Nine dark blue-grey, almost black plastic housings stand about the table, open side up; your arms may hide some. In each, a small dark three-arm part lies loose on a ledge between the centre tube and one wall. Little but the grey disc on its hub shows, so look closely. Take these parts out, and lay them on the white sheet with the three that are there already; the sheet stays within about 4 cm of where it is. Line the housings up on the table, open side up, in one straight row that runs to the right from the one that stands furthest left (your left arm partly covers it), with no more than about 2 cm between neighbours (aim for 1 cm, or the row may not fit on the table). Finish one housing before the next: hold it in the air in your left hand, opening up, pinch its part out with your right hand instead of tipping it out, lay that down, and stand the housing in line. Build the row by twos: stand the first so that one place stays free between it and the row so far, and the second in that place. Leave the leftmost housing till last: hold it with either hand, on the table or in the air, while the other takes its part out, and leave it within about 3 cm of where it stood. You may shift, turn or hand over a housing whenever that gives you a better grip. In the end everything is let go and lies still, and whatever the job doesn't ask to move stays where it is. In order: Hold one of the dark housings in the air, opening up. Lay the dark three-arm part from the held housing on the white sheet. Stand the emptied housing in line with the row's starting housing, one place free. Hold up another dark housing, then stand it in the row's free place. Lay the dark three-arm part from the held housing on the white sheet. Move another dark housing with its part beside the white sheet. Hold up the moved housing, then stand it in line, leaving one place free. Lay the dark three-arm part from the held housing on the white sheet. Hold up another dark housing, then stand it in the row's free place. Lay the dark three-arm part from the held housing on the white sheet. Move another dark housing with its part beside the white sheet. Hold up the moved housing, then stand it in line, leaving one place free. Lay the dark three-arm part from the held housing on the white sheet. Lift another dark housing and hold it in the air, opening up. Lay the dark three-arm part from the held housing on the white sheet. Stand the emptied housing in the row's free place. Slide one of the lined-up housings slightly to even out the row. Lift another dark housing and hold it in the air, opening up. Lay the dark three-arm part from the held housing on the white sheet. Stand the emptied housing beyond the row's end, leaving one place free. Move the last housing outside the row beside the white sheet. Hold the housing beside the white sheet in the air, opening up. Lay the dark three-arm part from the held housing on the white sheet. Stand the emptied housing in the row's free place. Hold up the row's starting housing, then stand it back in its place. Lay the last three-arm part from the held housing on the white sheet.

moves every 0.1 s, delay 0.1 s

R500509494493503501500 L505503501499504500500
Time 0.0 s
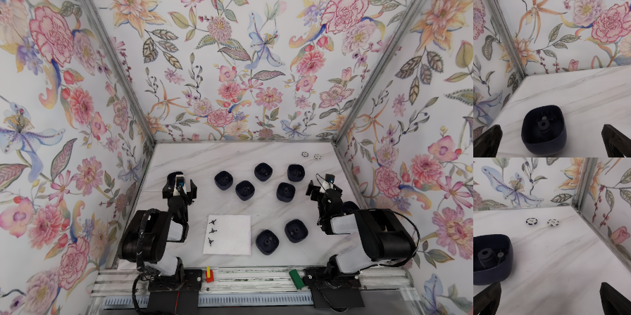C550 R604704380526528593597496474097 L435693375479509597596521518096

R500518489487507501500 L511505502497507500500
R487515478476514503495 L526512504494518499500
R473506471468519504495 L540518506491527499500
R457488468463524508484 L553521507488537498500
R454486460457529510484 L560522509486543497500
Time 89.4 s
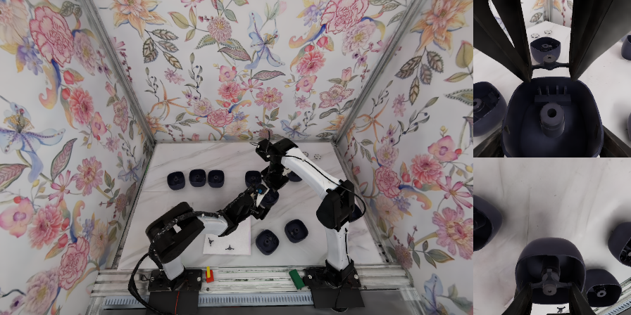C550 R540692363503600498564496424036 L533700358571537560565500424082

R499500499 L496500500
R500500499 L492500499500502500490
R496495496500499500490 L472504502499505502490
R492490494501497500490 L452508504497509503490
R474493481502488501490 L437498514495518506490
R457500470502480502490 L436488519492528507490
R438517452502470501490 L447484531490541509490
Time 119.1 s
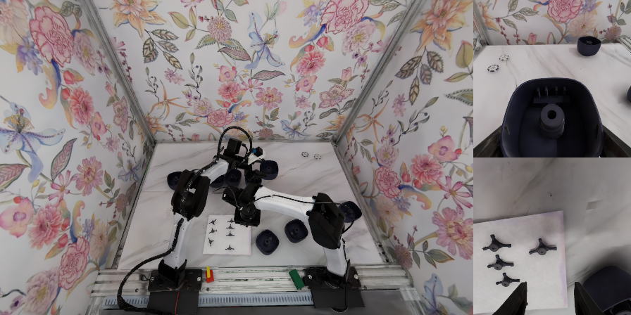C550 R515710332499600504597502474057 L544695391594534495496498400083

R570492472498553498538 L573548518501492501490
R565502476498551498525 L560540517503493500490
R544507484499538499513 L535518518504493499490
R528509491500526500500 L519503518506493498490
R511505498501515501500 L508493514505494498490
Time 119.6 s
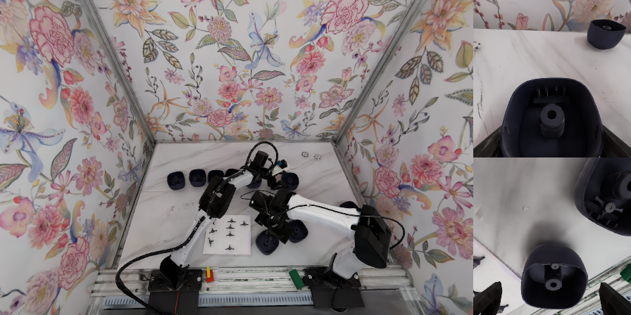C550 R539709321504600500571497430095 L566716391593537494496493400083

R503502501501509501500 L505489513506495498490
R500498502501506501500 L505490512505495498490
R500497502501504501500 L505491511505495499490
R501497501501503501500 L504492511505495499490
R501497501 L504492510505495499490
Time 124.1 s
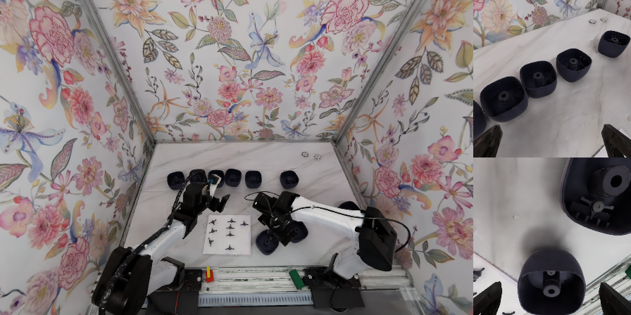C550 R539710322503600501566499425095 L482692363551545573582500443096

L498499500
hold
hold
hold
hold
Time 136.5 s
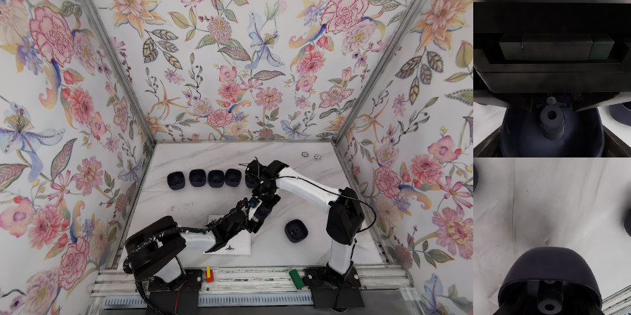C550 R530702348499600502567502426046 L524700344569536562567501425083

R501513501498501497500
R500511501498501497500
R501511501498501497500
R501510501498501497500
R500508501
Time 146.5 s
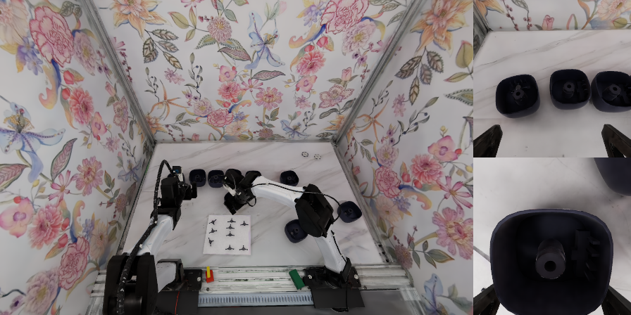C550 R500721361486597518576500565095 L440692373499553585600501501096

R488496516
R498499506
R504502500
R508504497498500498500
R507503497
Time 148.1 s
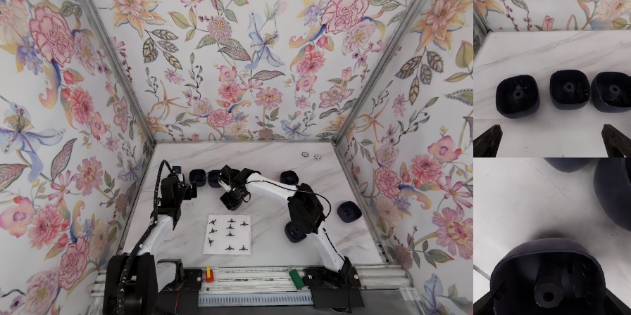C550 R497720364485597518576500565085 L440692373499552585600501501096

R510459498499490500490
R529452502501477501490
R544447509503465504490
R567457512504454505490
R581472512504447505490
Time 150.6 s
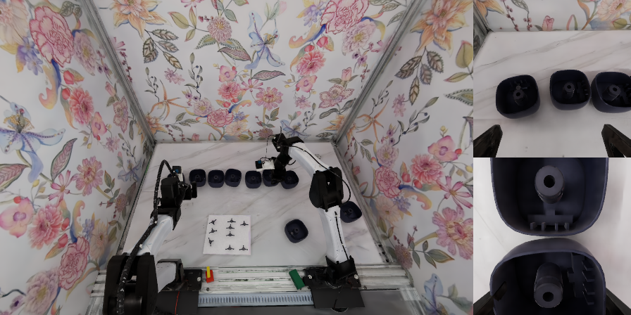C550 R546716395476597498500502600085 L440692373499552585600501501096

R497503501
R498503501
R499504502
R499504503
R499504503
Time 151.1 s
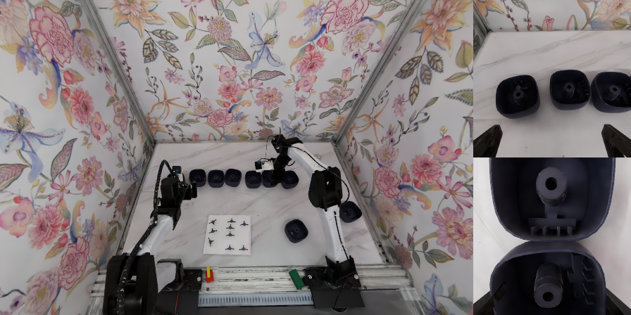C550 R545718395475597496500504600085 L440692373499552585600501501096

R500506502
R500506500
R501505498
R501501499500500500514
R501499500500500500512
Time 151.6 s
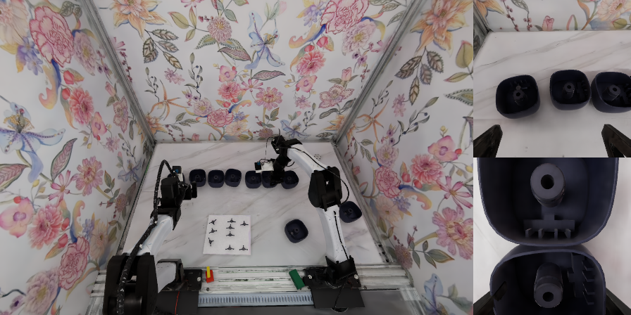C550 R545720396475597498500503600087 L440692373499552585600501501096

R501499498500500499509
R501499498
R503495496498500499500
R504491494497500498500
R504475495
R502459496
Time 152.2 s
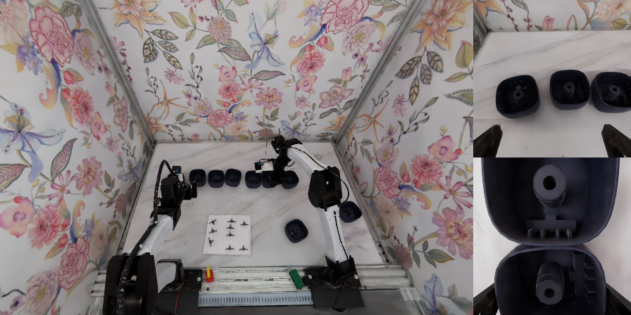C550 R545718395475597496500504600095 L440692373499552585600501501096

R502456495501499499500
R504463489501498498500
R509480462499494495500
R512482444502491493500
R515480423504487491500
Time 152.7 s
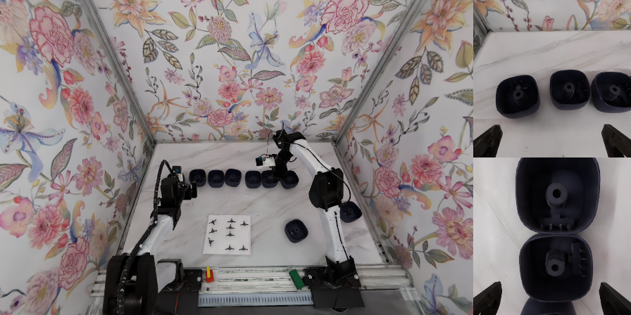C550 R547710386478597491497508600095 L440692373499552585600501501096

R512476421509484492500
R512480420511484492500
R515487419509484491500
R516495420509485491500
R516499422509486491500
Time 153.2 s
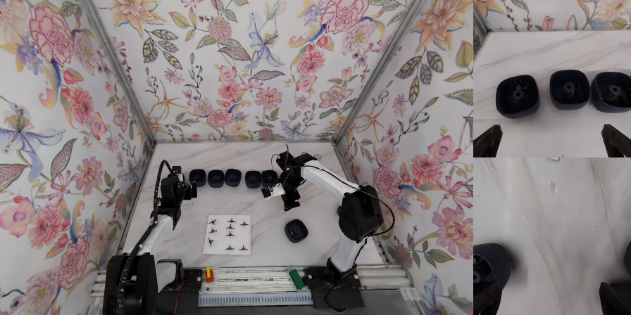C550 R552705348489599492476506597095 L440692373499552585600501501096

R514509431508488492500
R512516442507490494500
R510516466506495495500
R507511483505498497500
R503502499505500498500
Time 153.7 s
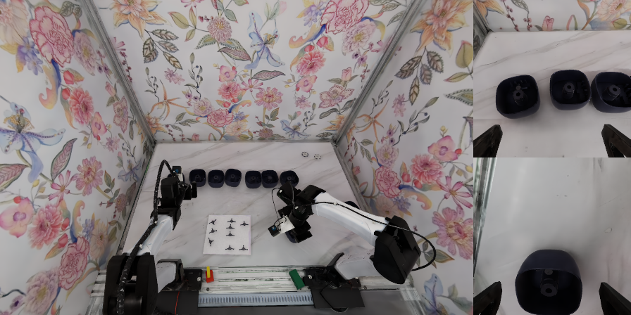C550 R557710323497600493461506592095 L440692373499552585600501501096

R502499503505501499500
R502497503504501499500
R503497502503501499500
R503497501503501499500
R503497501503501499500
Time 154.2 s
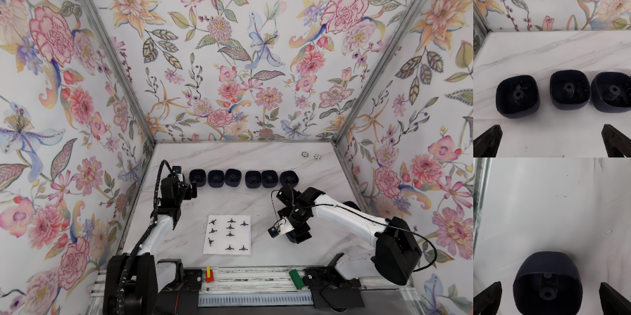C550 R556711324497600495461503592095 L440692373499552585600501501096

R503497500503501499500
R502499500
hold
hold
hold
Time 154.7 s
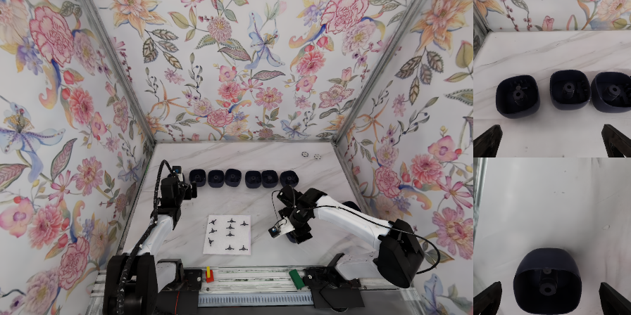C550 R557710324497600498462501592095 L440692373499552585600501501096

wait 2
L503504500497500500500
L507508500494500500500
L527516506484503500500
L544526511474505501500
L564535516464509502492
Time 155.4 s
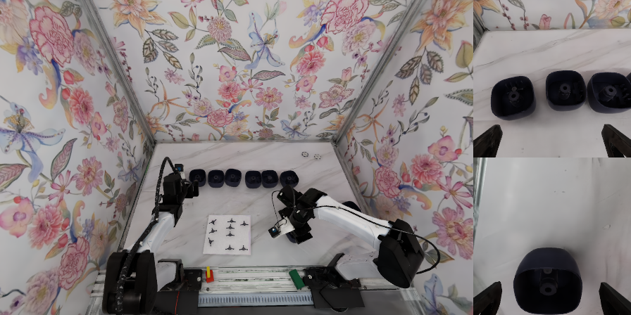C550 R557710324498600498462501592095 L448692377503559581600501496096

L571542514458509504492
L573545511454509507484
L572546507453509510484
L565544505456509511484
L559541502459508512484
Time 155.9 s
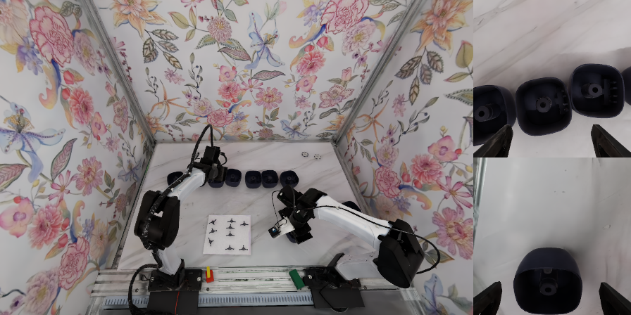C550 R557710324498600498462501592095 L483700395511587549597500477071

L539534496468506510484
L524528492476504508484
L504523480482501506489
L496519480486500505494
L492518480488499505500
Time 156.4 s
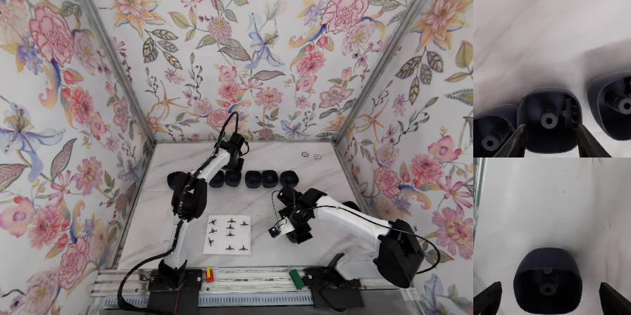C550 R557710324498600498462501592095 L497705400510595531596500471047

L494517484490499504500
L495515487492499503500
L496516488492499503500
L496515490493500503500
L498512492495500502500
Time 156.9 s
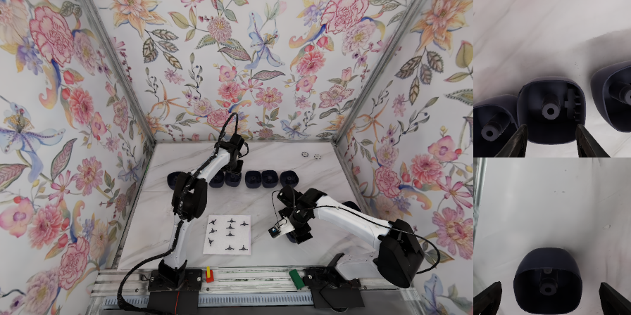C550 R557710324498600498462501592095 L496707397507597525596501471047

L499506495497500501500
hold
hold
hold
hold
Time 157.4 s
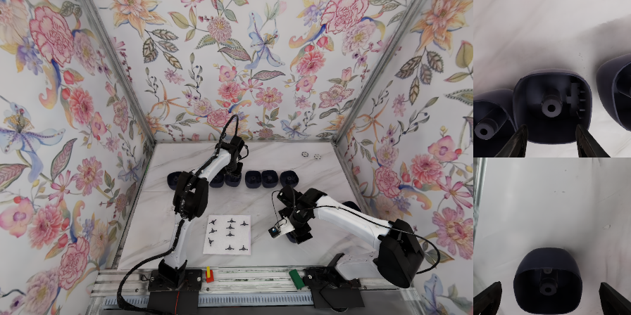C550 R557710324498600498462501592095 L495709396506597522596501471047

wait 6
L501499503501500500492
L502499505501500500492
L503500507501500500493
L504502509
L503513506500500500500
L501522503
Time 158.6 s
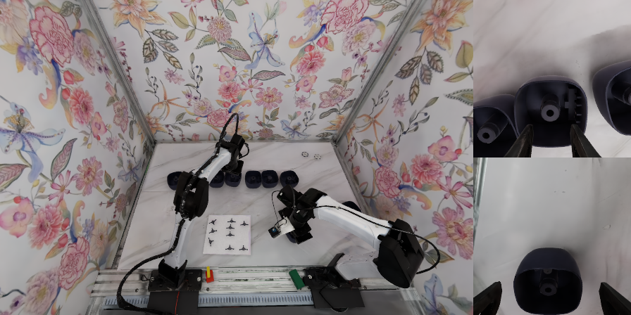C550 R557710324497600498462501592095 L497708398507597524596500471037

L500528501
L499533499
L499530498
L499523499499500501500
L500514501
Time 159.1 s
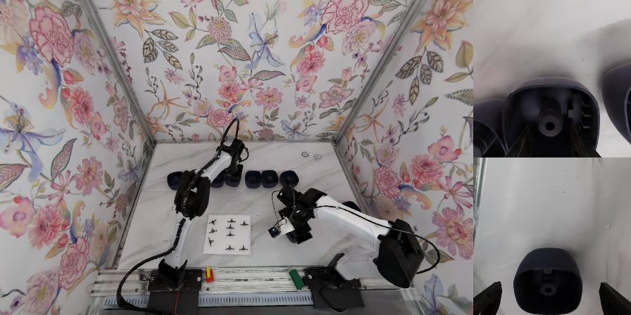C550 R557710324497600498462501592095 L496715397506597523596501471037

L501510502
L500510500
L499510499
L498510499498499501492
L498510499498499501492
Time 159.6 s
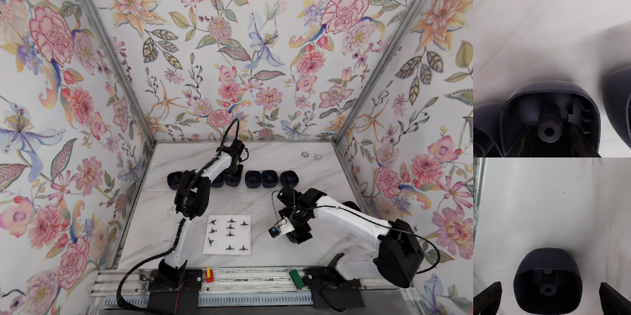C550 R557710324497600498462501592095 L496716398507597524596500472033

L499509498498500501484
L499506499499500501486
L500503499500500500491
L499503499500500500492
L499503499499497500492
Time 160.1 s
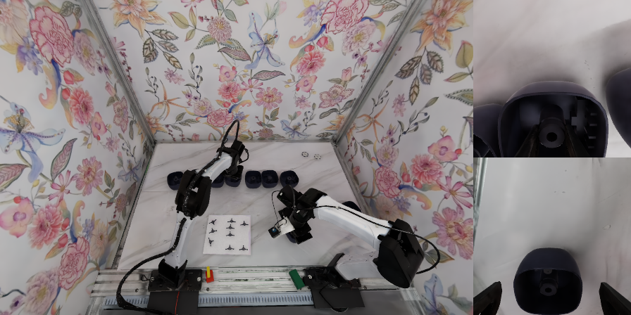C550 R557710324497600498462501592095 L496717398506597523596501472025

L499503498499495500490
L501503496499487500490
L503503495499481500490
L505502493499479500490
L508502491499479501490
L509502492498485500490
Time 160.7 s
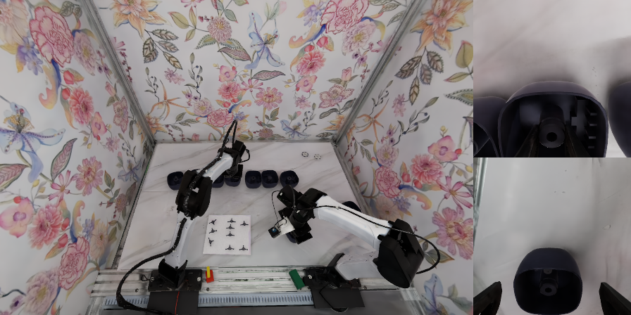C550 R557710324497600498462501592095 L495717398500597525600502491025

L510502493498491500490
L509502494498496499490
L508502495498498499490
L509502495
L509502495
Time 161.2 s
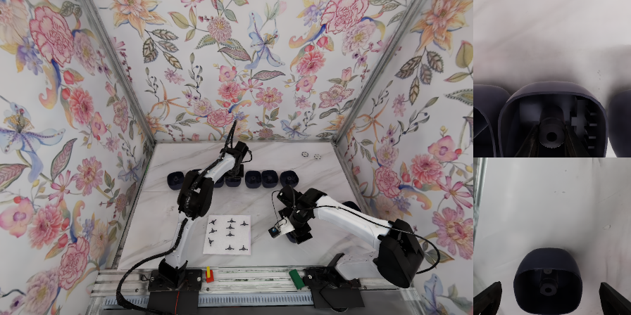C550 R557710324497600498462501592095 L496717397497597525600503500025

L508502495498501499514
L505502496498501499513
L502501497498501499509
L496495502
L493489503
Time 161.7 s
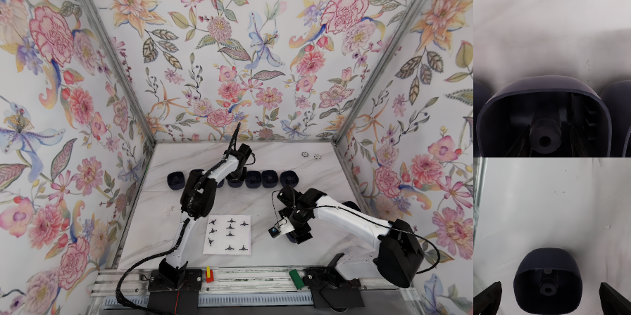C550 R557710324497600498462501592095 L500720394500598521600501498037

L494487502501499501500
L494476501
L493464501501499502500
L495456503502500501500
L495453504503500501500
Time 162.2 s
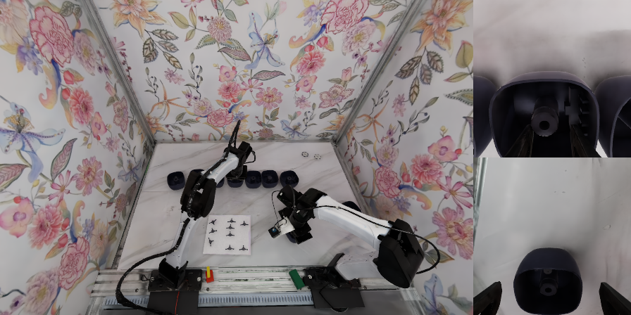C550 R557710324497600498462501592095 L501713395500598521600501498037

L495462506507502500500
L495471507510504499500
L490472496521511499504
L487462490534518496500
L481448477547525492540
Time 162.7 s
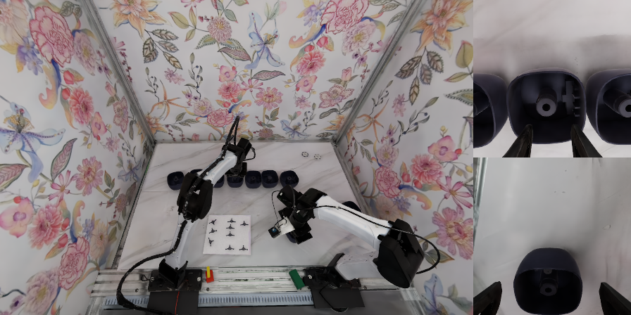C550 R557710324497600498462501592095 L496710388502597526600501490040

L484434480558530486540
L485435477561532482539
L486438474559533479519
L486447478551528480510
L485452481544524481500
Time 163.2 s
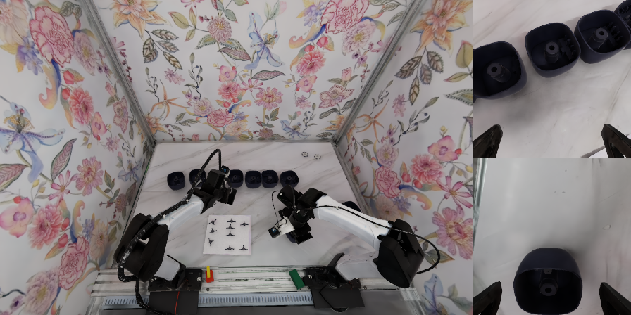C550 R557710324497600498462501592095 L484701366534569563590496456096

L494459492533517487500
L498469498524511492500
L504473504517507495500
L502479504513504497500
L499481504511501498500
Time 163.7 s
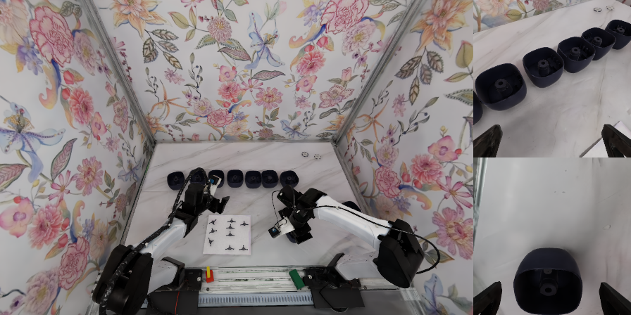C550 R557710324497600498462501592095 L482696363550551570583496444096

L498483504510500498500
L497485504509500499500
L497485503509500499500
L498486503508500499500
L499490503506500499500
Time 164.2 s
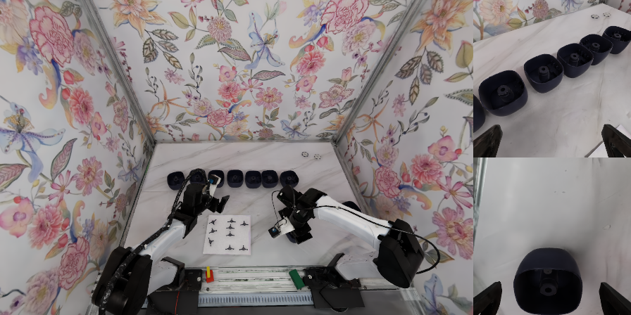C550 R557710324497600498462501592095 L481693363550547573583499443096

L500495502
hold
hold
L500502500
L500502500
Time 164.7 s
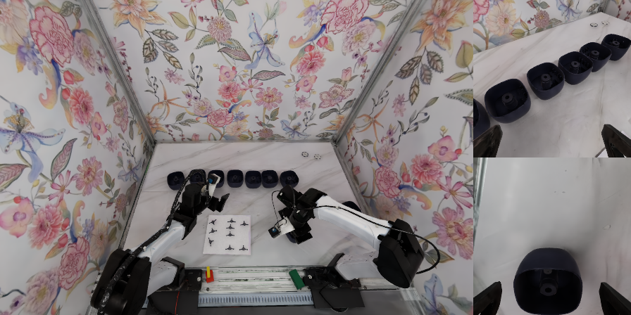C550 R557710324497600498462501592095 L481692364551544574582500443096

L500502500
L500502500
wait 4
R499502499
R497505498501498501500
R497515498
R498524499
R501523501
R503520503500499500500
R507510507
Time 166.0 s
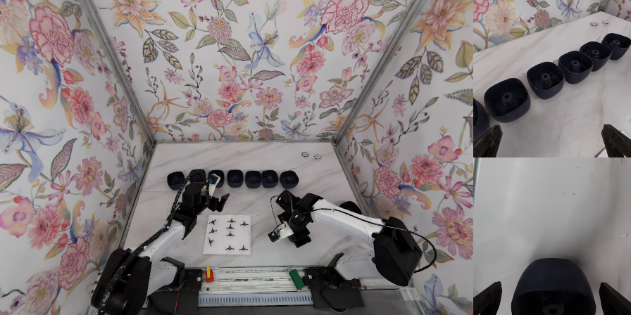C550 R558718322498600497460502592095 L481692364551544574582500443096

R512504509
R513501508
R511500506501500501500
R506499503
R504498503
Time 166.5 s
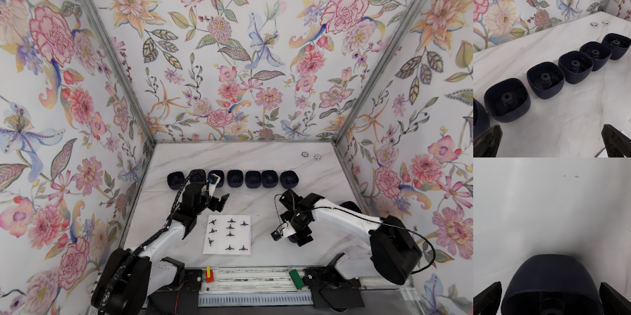C550 R561720324498600496460503592095 L481692364551544574582500443096

R502497502
R502497502
R502497501
R502497501
R501497501501500501492
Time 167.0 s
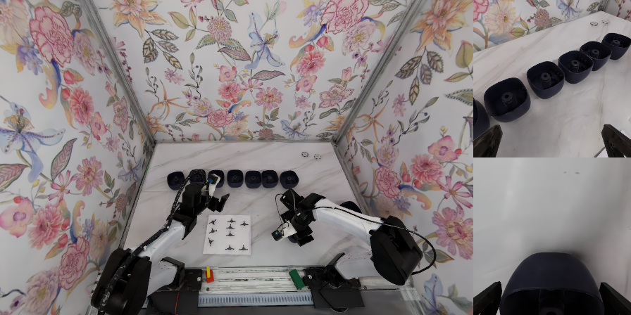C550 R562719325498600497460502592095 L481692364551544574582500443096

R500498501500500500492
R500499500500500500484
R500499500500500500484
R501499499499501499485
R501499499499501499492
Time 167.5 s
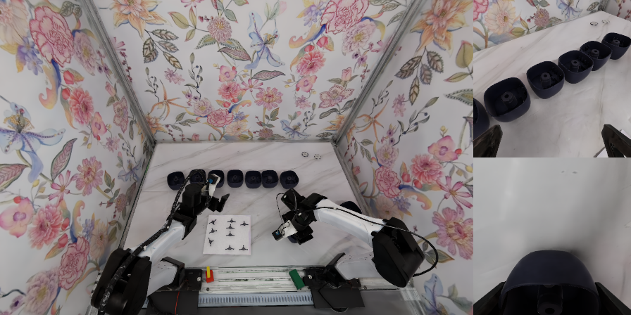C550 R561719325497600498460501591084 L481692364551544574582500443096

R501495498498505499492
R501491498498509498492
R495474503498523498490 L499500500
R489458509499535498490 L499499501
R480450518501548499490 L499500499500496500500
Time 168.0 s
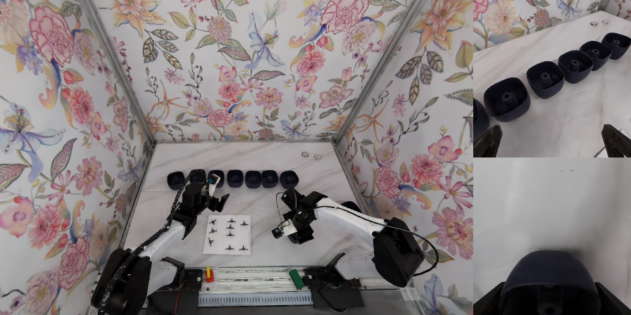C550 R561713326498600497475502597084 L481692364551544574582500443096

R477453520500556499490 L499500497500494500500
R476473517498559498490 L509502482502488499500
R477487517497561498490 L518504466503484498500
R477497517497562498490 L531506448504481496500
R477499520499563498490 L533504444506476494500
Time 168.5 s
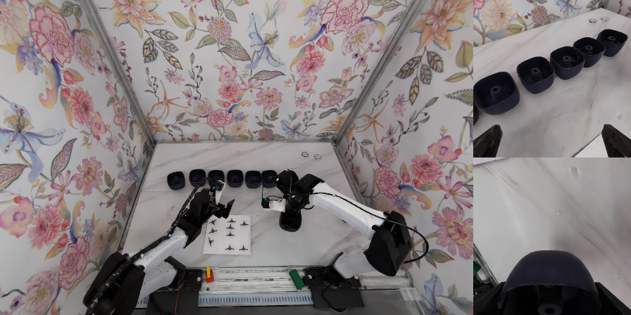C550 R551701334496600499540503591084 L492694352547544576584502446096

R475499523501563498490 L533506441506474494500
R474498524502563498490 L530508442507473494500
R474499525502563498490 L527505450508474494500
R474499524502563498490 L529496456509476493500
R475500524502563497490 L520490473508481492500
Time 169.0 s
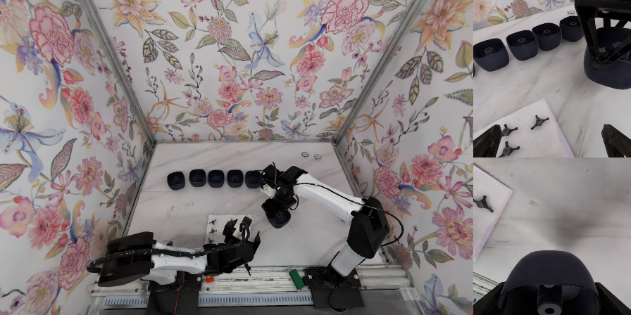C550 R540701342497600499591503540084 L515701322539542582589505455096

R475500524502562497490 L510491484506486494500
R476501523502557497490 L499494504504490497500
R478501521502552497490 L501495513504494499500
R485501516502537497490 L506495530503497500500
R490501512503524497490 L512494545503498500500
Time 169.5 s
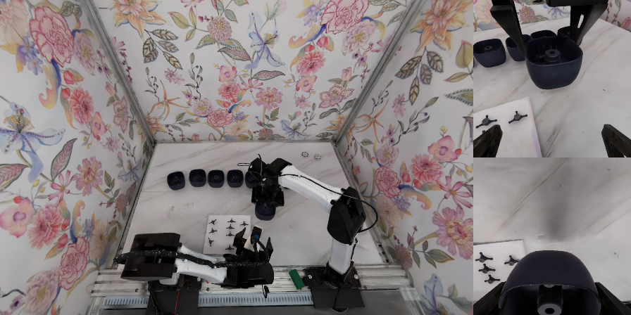C550 R531701350498600499597501477084 L520699320533537587593501464096

R496501507503513497490 L511497540502499501500
R498501505503507497490 L510499527502500501500
R498502505503504497490 L510497510
R498502505503502497490 L509496504
R497502506503501497490 L506496501
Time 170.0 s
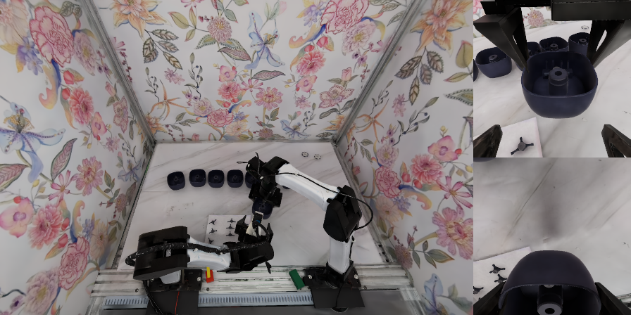C550 R530701350499600499594501467084 L522700331530536588594503467096

R497502505503501497490 L504497501
R498501505503501497490 L503497502
R500501503 L503498502
R500500503 L502498502
R500500502
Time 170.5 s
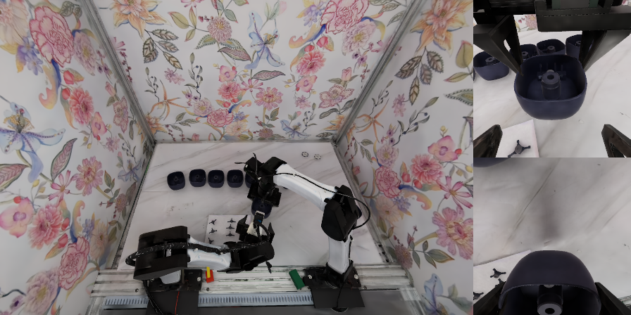C550 R530701351502600502594499466084 L523699332531535588594502466096

hold
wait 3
L502500501500501500500
L503500503500503500500
L507500512
L509501519
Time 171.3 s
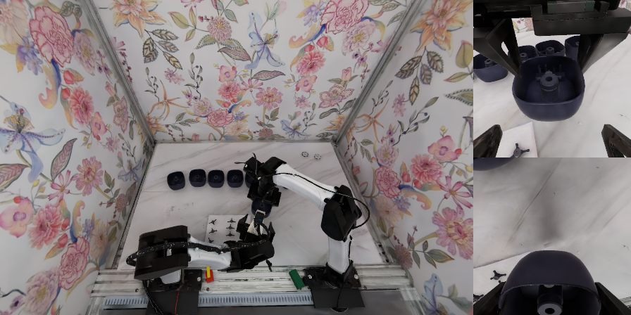C550 R529701351502600502594499465084 L523699333532535588594502465096

L511502525
L513500526
L511498520500502499500
L508498513500501499500
L506498505
